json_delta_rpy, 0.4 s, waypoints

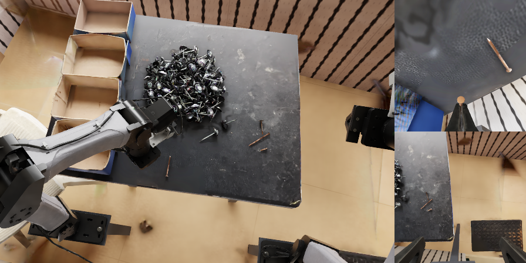R 274 -357 317, 48 -1 -88, -3 -100 0, 92. L 202 142 61, -8 7 -99, -65 -76 0, 2. Camera 15 -39 903, 32 4 -95, 14 -99 0

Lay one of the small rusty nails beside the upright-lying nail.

{"right": {"position": {"x": -0.1, "y": 0.0, "z": 0.1}}, "left": {"position": {"x": -5.8, "y": -43.0, "z": 20.1}, "rotation": {"roll": 0.5, "pitch": -0.1, "yaw": -40.9}, "grip": 0.00}}
